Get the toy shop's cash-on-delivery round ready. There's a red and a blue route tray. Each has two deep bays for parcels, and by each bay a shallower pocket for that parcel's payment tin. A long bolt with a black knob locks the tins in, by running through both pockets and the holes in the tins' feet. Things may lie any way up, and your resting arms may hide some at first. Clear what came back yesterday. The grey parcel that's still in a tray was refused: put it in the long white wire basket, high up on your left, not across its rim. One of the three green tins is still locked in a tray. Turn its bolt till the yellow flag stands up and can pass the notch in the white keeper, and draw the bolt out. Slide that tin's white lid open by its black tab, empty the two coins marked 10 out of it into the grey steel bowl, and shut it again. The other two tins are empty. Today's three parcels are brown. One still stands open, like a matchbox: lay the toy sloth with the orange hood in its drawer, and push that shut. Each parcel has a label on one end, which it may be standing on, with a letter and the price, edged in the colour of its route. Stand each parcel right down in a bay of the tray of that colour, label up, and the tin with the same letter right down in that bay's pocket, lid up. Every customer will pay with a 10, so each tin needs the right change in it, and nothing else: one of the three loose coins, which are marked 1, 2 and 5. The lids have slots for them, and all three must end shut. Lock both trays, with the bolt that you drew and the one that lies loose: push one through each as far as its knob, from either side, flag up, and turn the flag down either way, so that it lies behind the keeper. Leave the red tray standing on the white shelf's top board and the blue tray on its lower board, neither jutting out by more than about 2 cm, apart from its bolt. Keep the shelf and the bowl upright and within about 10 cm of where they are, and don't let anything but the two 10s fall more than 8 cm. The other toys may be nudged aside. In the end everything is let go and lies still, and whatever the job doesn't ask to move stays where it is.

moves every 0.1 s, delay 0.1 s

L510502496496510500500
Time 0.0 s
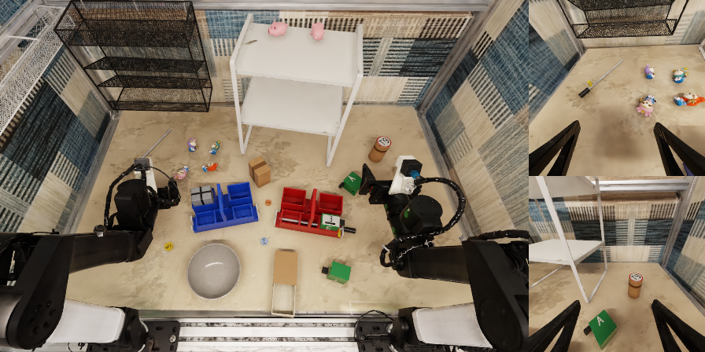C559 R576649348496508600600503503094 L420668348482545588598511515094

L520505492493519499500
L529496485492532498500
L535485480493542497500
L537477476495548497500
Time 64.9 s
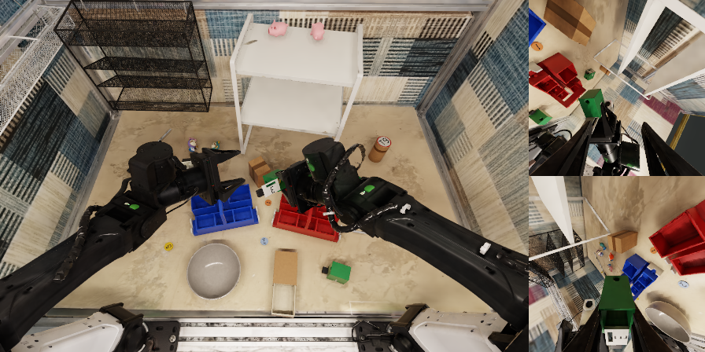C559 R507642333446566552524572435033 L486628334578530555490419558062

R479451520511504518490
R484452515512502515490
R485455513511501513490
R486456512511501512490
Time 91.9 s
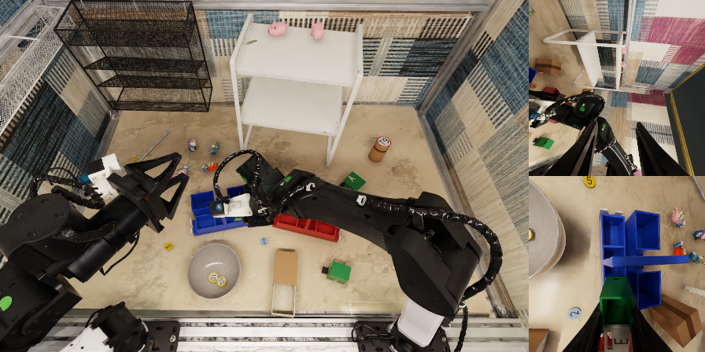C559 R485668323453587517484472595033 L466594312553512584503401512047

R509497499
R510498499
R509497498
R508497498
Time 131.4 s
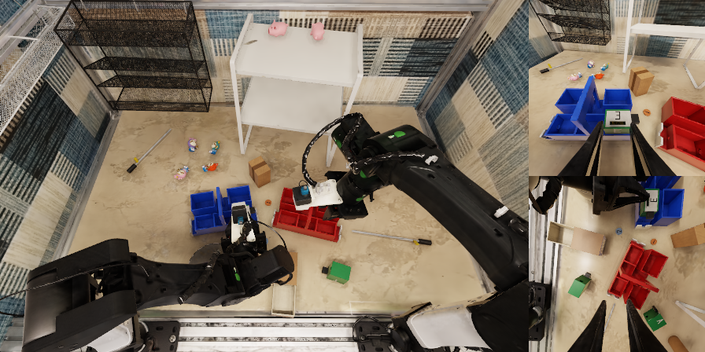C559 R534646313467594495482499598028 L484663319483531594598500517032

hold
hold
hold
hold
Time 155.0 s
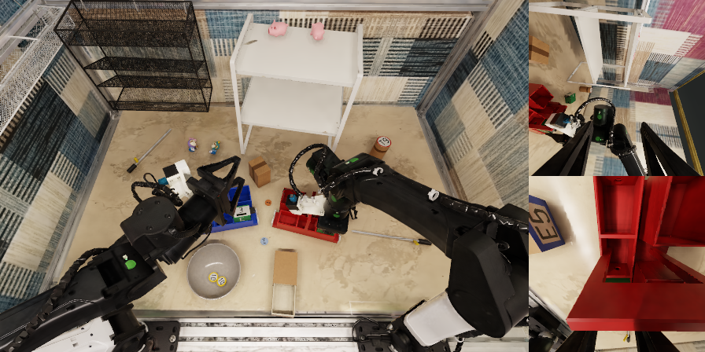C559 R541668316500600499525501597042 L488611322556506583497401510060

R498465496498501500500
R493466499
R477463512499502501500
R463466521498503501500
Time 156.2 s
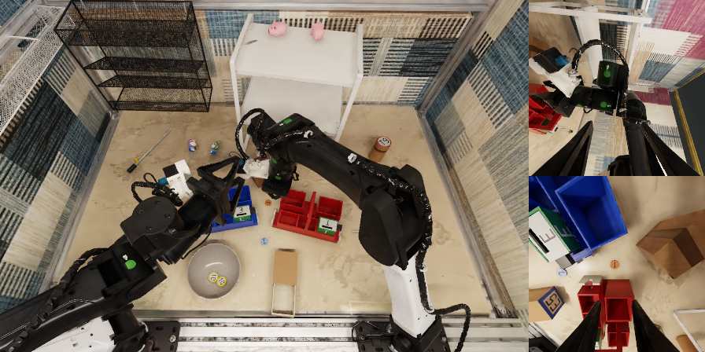C559 R505670338493600502525500597038 L488611322556506583497401510060

R488517500500502501495
R493509498
R495505497
R496504496
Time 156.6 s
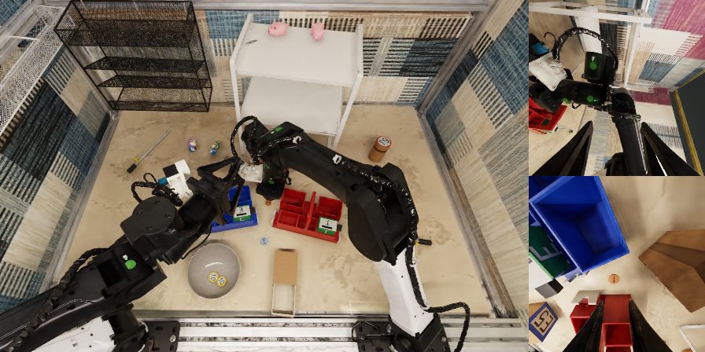C559 R503674339492600503525499597033 L488611322556506583497401510060

R497504495
R497504495
R497504495
R499504496
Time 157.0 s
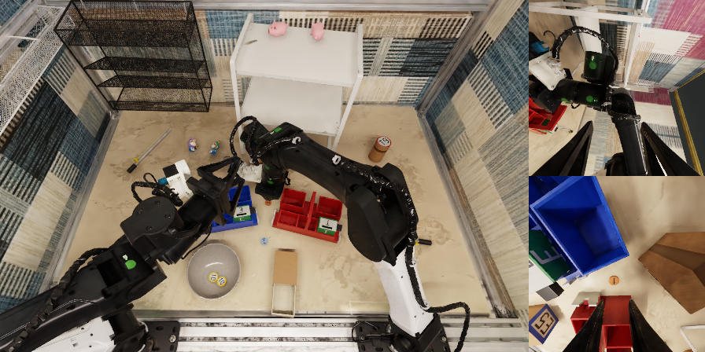C559 R502674339492600503526499597033 L488611322556506583497401510060

R500503497
R501502499
hold
hold
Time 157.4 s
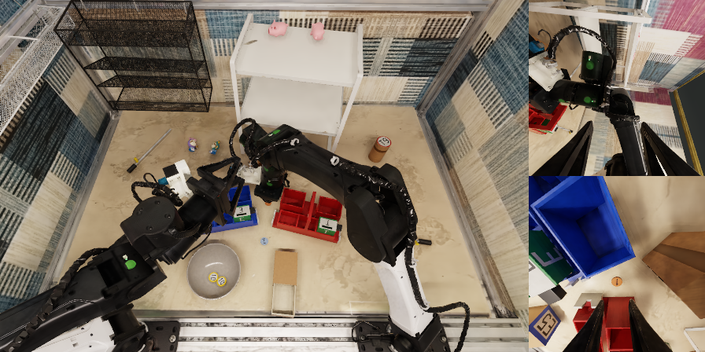C559 R502675338492600502527500596033 L488611322556506583497401510060

hold
R498502502
R497504503501499501500
R494510504
R492513506
R493518504
R495519502
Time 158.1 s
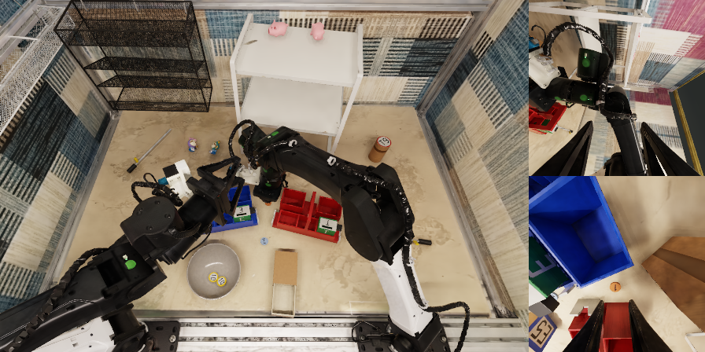C559 R501678339492600503526500596033 L488611322556506583497401510060

R496515502
R497511501
R498509501
R499509500
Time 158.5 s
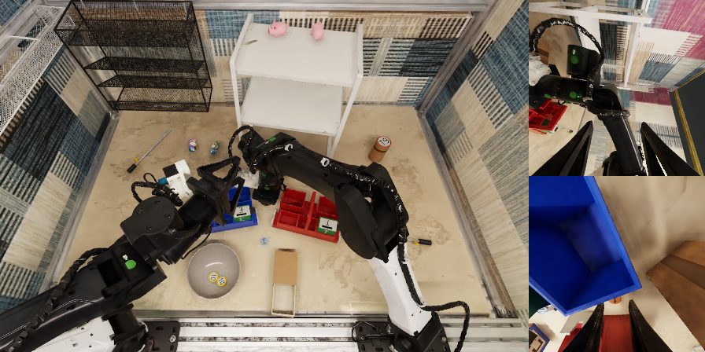C559 R501683339492600503526500597033 L488611322556506583497401510060

R499507500
R499506500
R500507500
R500507499499499500500
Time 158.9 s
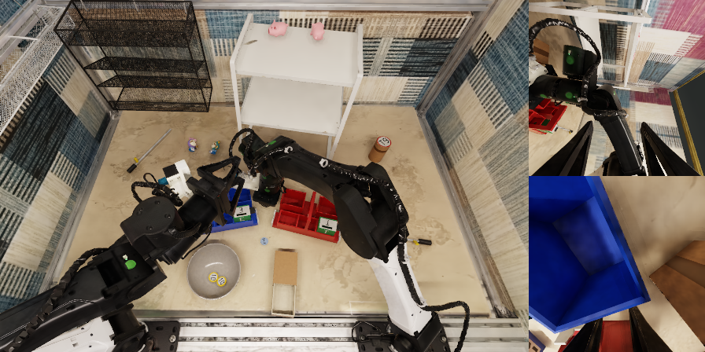C559 R501685339492600503526500597033 L488611322556506583497401510060

R500505499
R499503500
hold
hold
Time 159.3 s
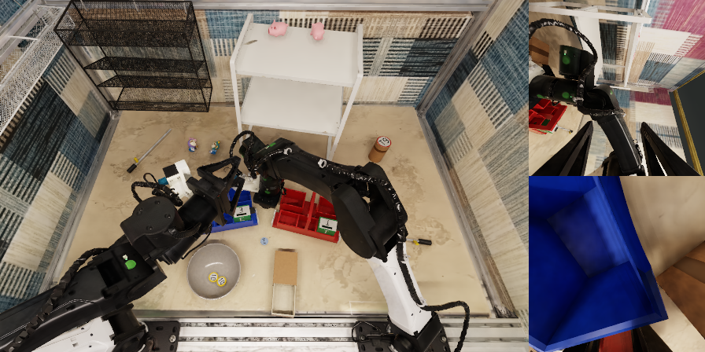C559 R501686339492600502526500597033 L488611322556506583497401510060

hold
R502497498499500499500
R504493496499500498500
R504483496498500498500
R504472495498500498500
R501463500500500499500
R497459505503500502500
R497466504503500502500
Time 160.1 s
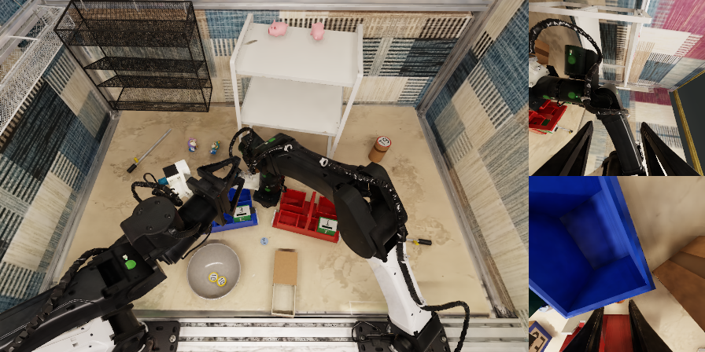C559 R501682338493600500526502597033 L488611322556506583497401510060

R499475501
R500479500
R499480501503500501500
R499480502503500502500
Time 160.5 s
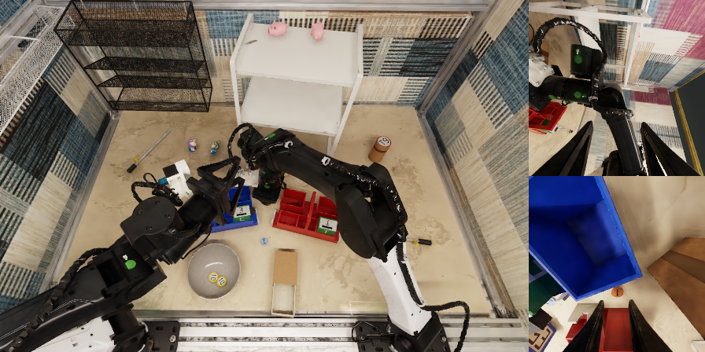C559 R501680338493600500526502596033 L488611322556506583497401510060

R498480503503500502500
R498480503504500502500
R498482503504500502500
R499488502
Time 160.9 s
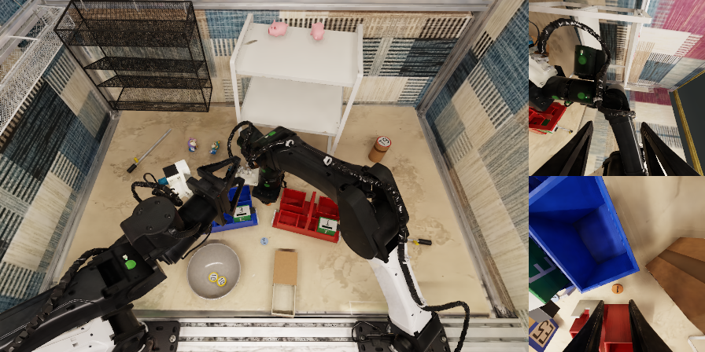C559 R501676339492600501526501597033 L488611322556506583497401510060

R500497502
R501503501
R502505501
R501505501
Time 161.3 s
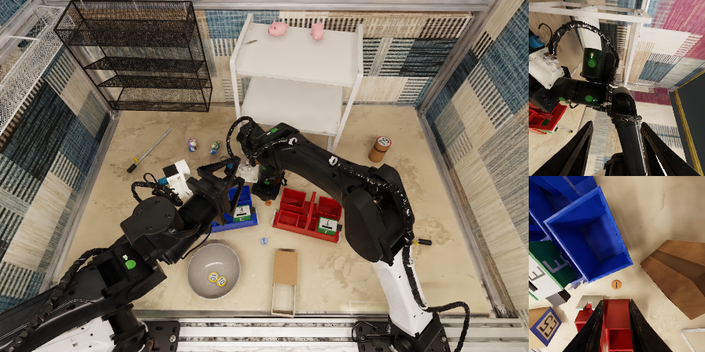C559 R500673339491600503526499597033 L488611322556506583497401510060

R501505500
R501505500
R500505500
R500505500
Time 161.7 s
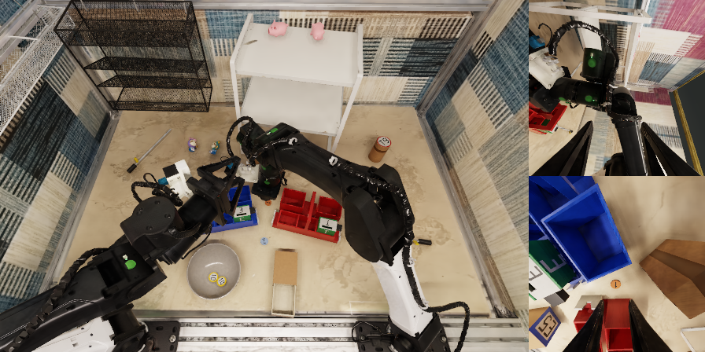C559 R500674339491600503526499597033 L488611322556506583497401510060

R500505500
R500504500
R499507501
R498509502500500501500
R498515502
R499520502
R501526500
R502527498
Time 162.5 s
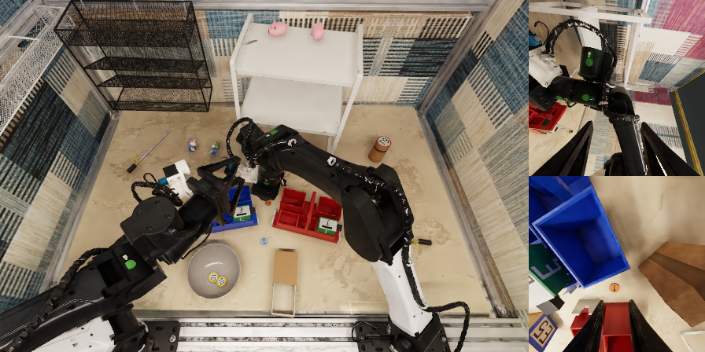C559 R500676340491599504526498597033 L488611322556506583497401510060

R502525499
R501521499
R501519499498500500500
R502518498
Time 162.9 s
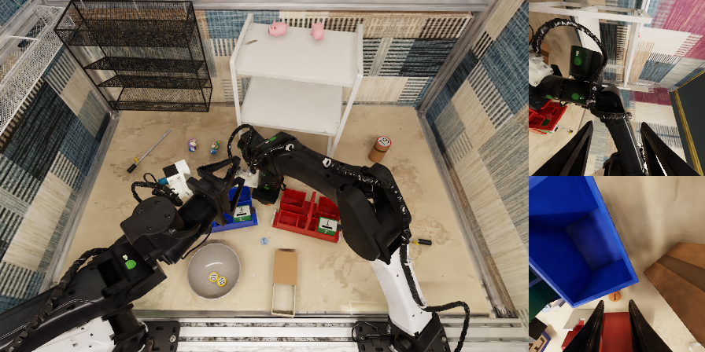C559 R500681340491599504526498597033 L488611322556506583497401510060

R503516497
R504516496
R504516496497499499500
R504515496497499499500
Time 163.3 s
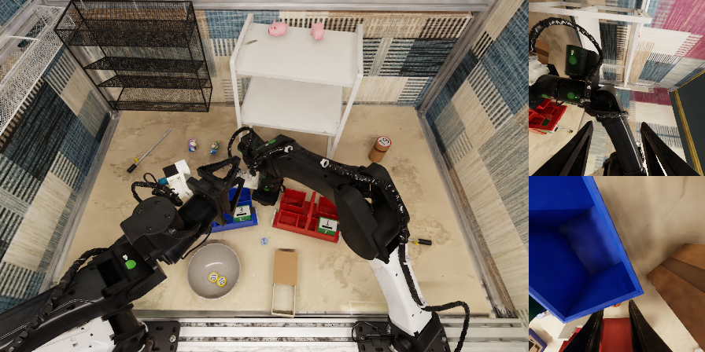C559 R500683340491599504526498597033 L488611322556506583497401510060

R504514495497500498500
R504512495497500499500
R504511496
R504510496
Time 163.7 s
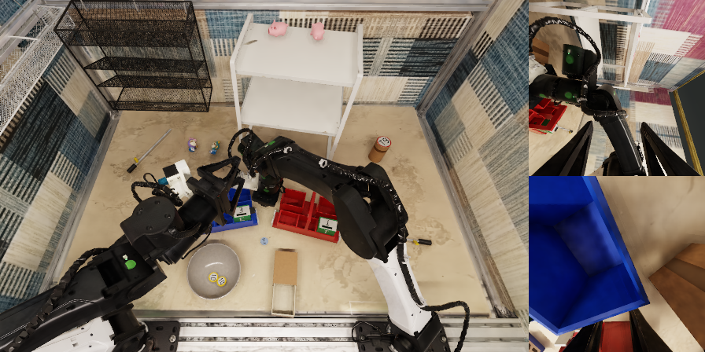C559 R500684339491600504526499597033 L488611322556506583497401510060

R504510496
R504510496
R504510496
R503508496
R502505497
R500502498
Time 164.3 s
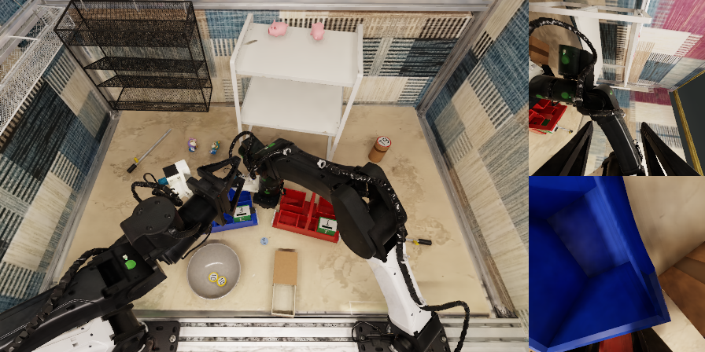C559 R501686339492600502526500597033 L488611322556506583497401510060

R500502498
R500502498
R500502498
R500502498
R500502498
R500502498
R500502498
R500502498
R500502498
R502499496498499499500
R504495494498499498500
R505485494498499498500
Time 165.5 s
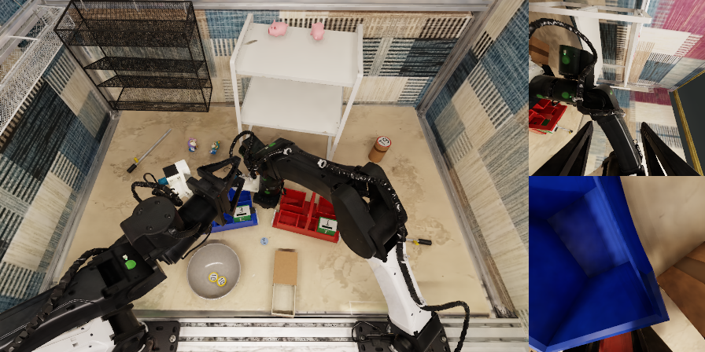C559 R501686339492600502526501596033 L488611322556506583497401510060

R505474494498499498500
R503465497499500499500
R497456504502500501500
R494459508504500503500
R496467507504500503500
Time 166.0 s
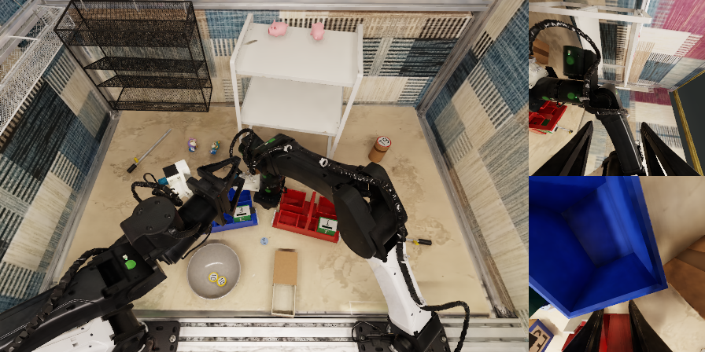C559 R501682337494600499526503596033 L488611322556506583497401510060

R500476503503500501500
R499477503503500501500
R498477504504500502500
R498477505504500502500
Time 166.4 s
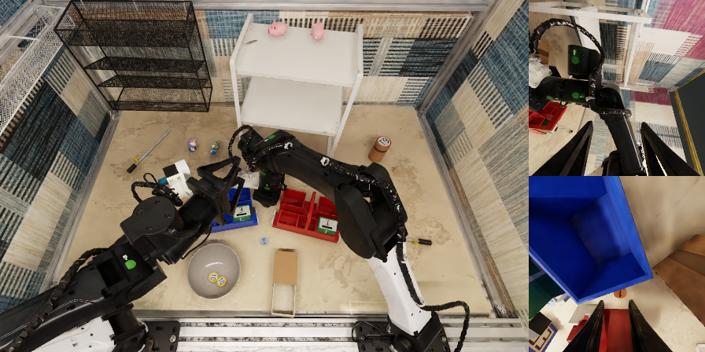C559 R501681337494600498526504596033 L488611322556506583497401510060

R498479506505500502500
R498481505504500502500
R499486504504500502500
R500494503
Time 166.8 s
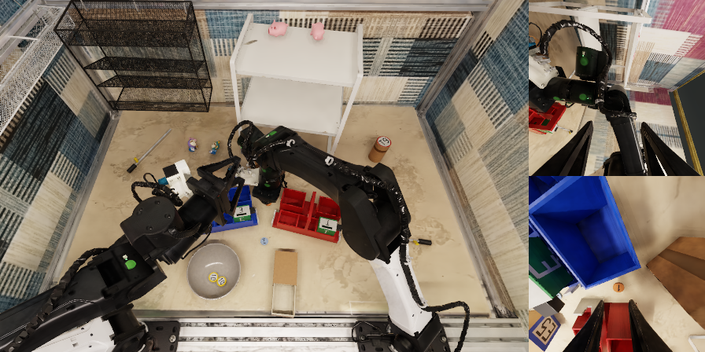C559 R501675338491600501526501597033 L488611322556506583497401510060

hold
R501505501
R501505500
R501505500
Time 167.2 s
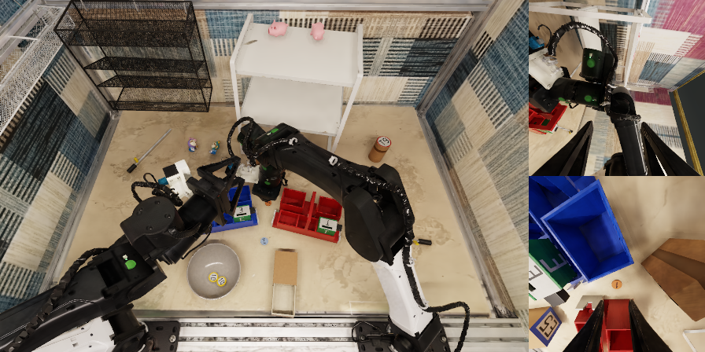C559 R501674339491600502526500597033 L488611322556506583497401510060

R501505499
R501505499
R501505499
R501505499
R501504499
R501504499
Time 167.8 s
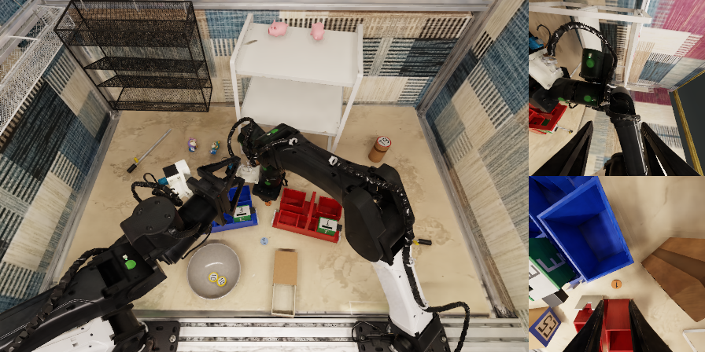C559 R501674338492600502526500597033 L488611322556506583497401510060

R500503499
R500502499
hold
hold
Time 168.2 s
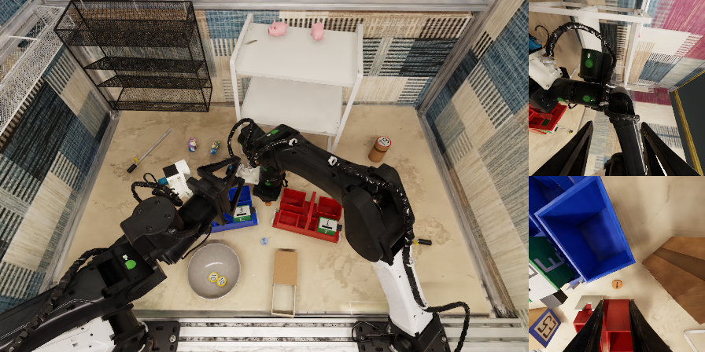C559 R501675339491600502526500597033 L488611322556506583497401510060

R499504501
R498506503
R497512504501500500500
R496518504
R497523503
R498525501
R499523501
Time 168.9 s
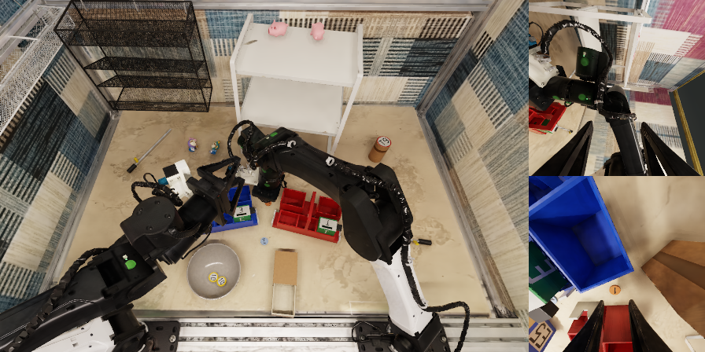C559 R500678339491600503526499596033 L488611322556506583497401510060

R499519501
R499516500
R500515500
R500512500
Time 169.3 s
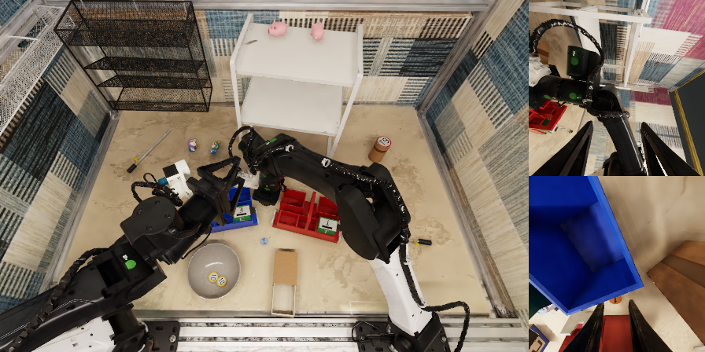C559 R501683339491600503526499596033 L488611322556506583497401510060

R499511500499500499500
R500512499
R501513498
R501512498
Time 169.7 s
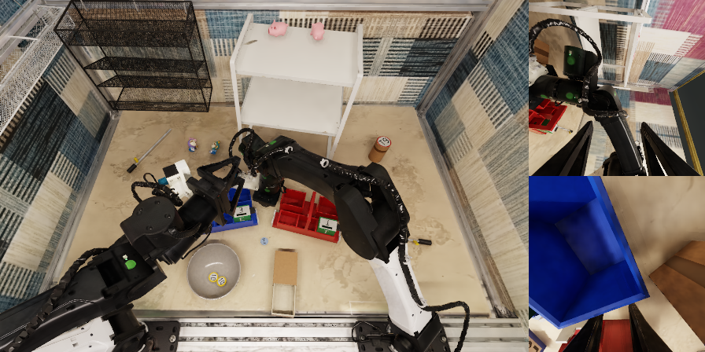C559 R501684339491600503526499596033 L488611322556506583497401510060

R501510498
R501508499
R501507499
R501507499
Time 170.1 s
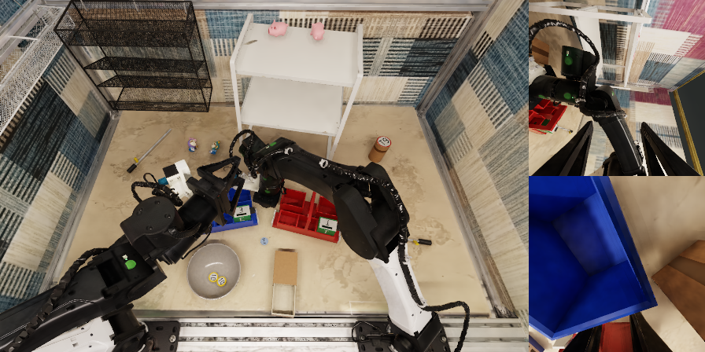C559 R501685339491600503526499596033 L488611322556506583497401510060

R501507498
R501506498
R501505498
R500502499
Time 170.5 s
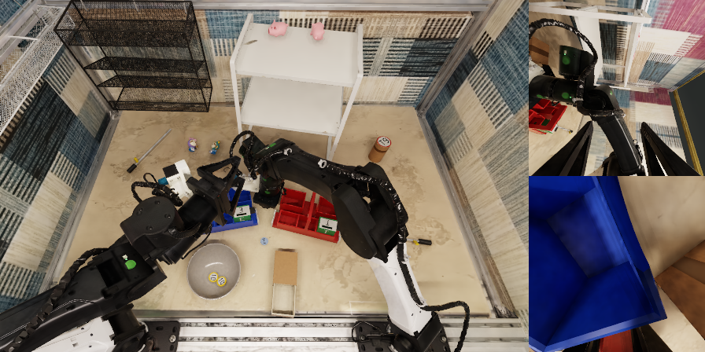C559 R501686339492600503526500597033 L488611322556506583497401510060

R500502499
R500502499
R500502499
R500502499
R500502499
R500502499
R500502499
R500502499
R500502499
R502498497498500499500
R504495495497500498500
R504484495497500498500
R504474495497500498500
R500465500499500500500
R495459505502500502500
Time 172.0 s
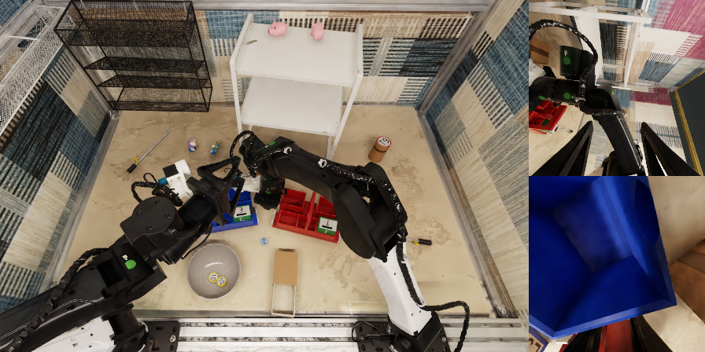C559 R502684338494600500526502596033 L488611322556506583497401510060

R495466505503500503500
R498475502
R500482500
R499482500
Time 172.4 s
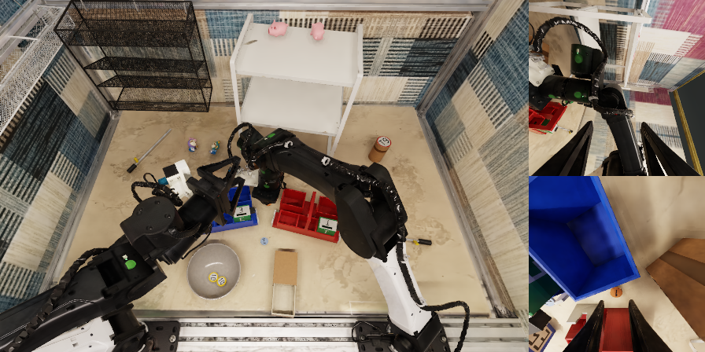C559 R501680339494600500526501596033 L488611322556506583497401510060

R499482501
R498482501
R498482502502500502500
R497483502502500502500
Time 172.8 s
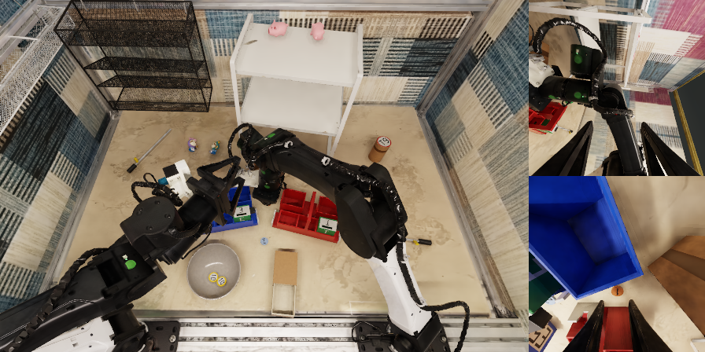C559 R501680338494600500526502596033 L488611322556506583497401510060

R497484503503500503500
R497488503502500502500
R498494501
hold
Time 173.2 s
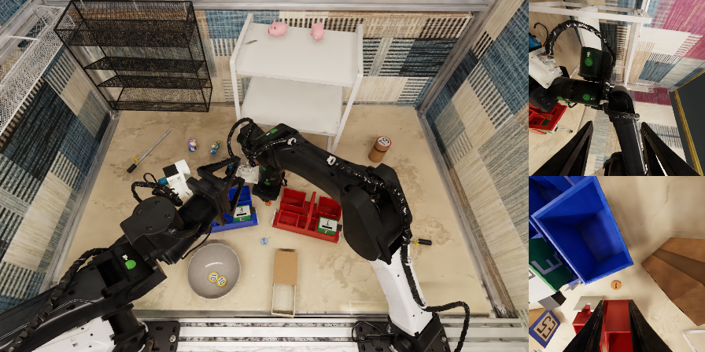C559 R501674339492600502526500597033 L488611322556506583497401510060

R500505499
R500505499
R500505499
R500505499
R500505499
R500505500
R501505500
R500505500
R500505500
R499507501500500500500
R498509502501500501500
R498514502
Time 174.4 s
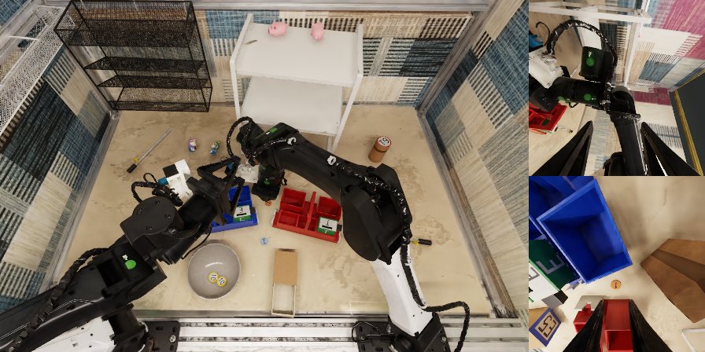C559 R500674339492600502526500597033 L488611322556506583497401510060

R499520501
R500524500
R500525500
R501523499
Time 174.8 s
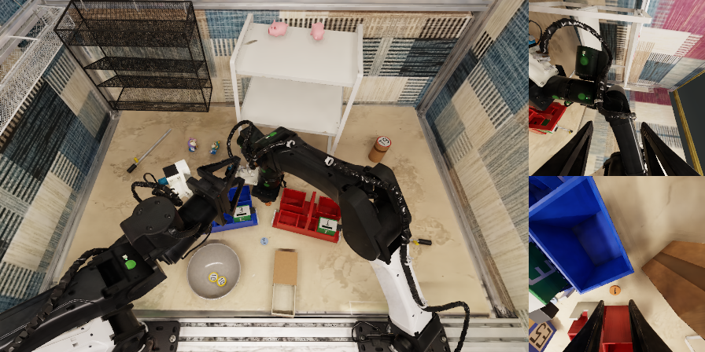C559 R500679339491600503526500597033 L488611322556506583497401510060

R501519499
R501516499
R501515499
R501514498
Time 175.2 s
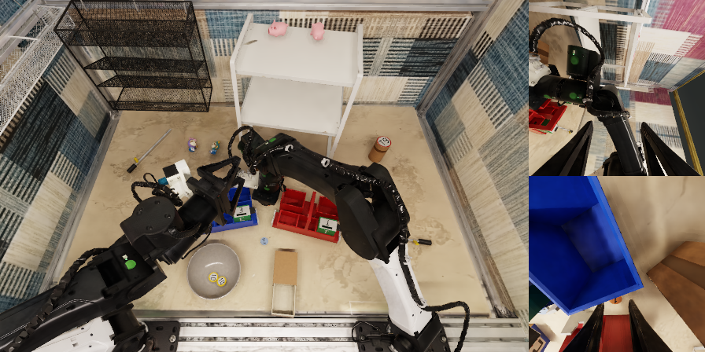C559 R500683339491600503526499597033 L488611322556506583497401510060

R502514498
R502514497498500499500
R503514497
R504513496
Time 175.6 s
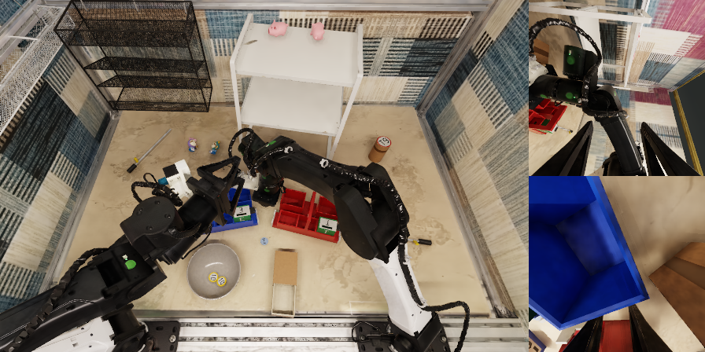C559 R500685339491600503526499597033 L488611322556506583497401510060

R503510497
R503508497
R502506498
R503506497
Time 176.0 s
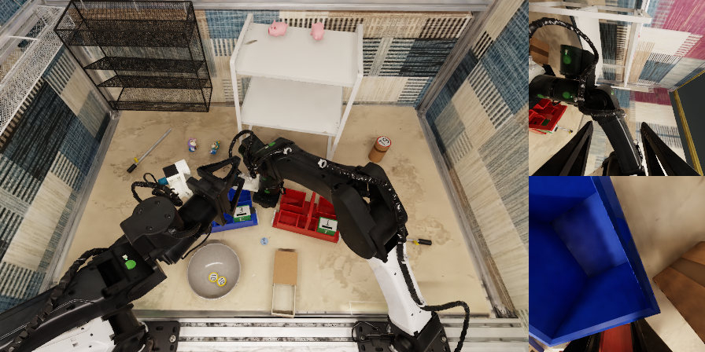C559 R500686339492600503526500597033 L488611322556506583497401510060

R503506497
R502506497
R501503499
R502503499
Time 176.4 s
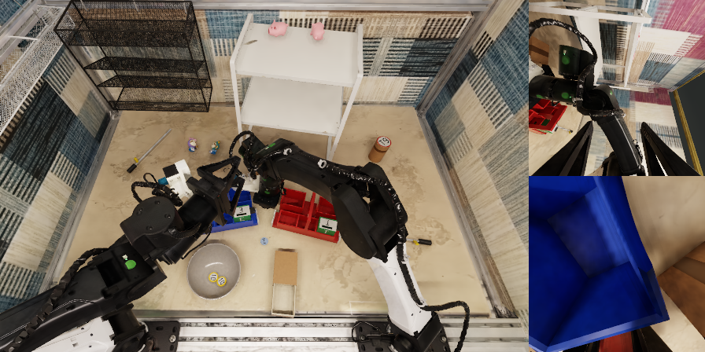C559 R501686339492600502526500597033 L488611322556506583497401510060

R501503499
R501503498
R501503498
R501503498
R501503499
R501503499
R501503499
R501503499
R501504499
R501506499
R501506499
R501506499
R501505499
R501505499
R501505499500500499480
R501505499500500499480
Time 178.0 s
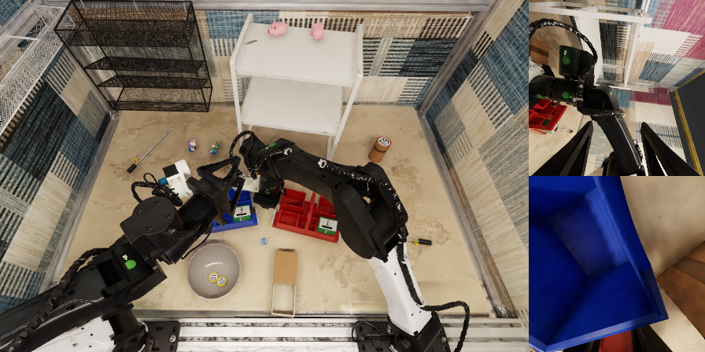C559 R501686339491600502526500597024 L488611322556506583497401510060

R502505499500500499489
R502505499500500498495
R502505499499500498495
R502505499499500498495
R504499496498500497505
R507494494497500496500
R506482495498500497500
R506471495498500497500
